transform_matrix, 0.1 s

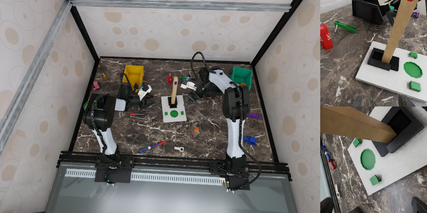R 350 -87 81, -36 61 -71, 65 -37 -66, 94. L 362 121 82, 31 -88 -36, -91 -39 16, 43. Camera -156 48 978, 46 3 -89, 5 -100 0
right matrix: 0.662 0.655 -0.365 0.350 0.703 -0.373 0.606 -0.087 0.261 -0.657 -0.707 0.081; gripper: 0.094
left matrix: 0.278 -0.908 0.314 0.362 -0.273 -0.388 -0.880 0.121 0.921 0.159 -0.356 0.082; gripper: 0.043

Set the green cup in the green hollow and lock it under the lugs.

right matrix: 0.662 0.656 -0.364 0.350 0.703 -0.374 0.605 -0.087 0.261 -0.656 -0.708 0.080
left matrix: 0.467 -0.794 0.389 0.352 -0.294 -0.555 -0.778 0.163 0.834 0.249 -0.493 0.086; gripper: 0.044
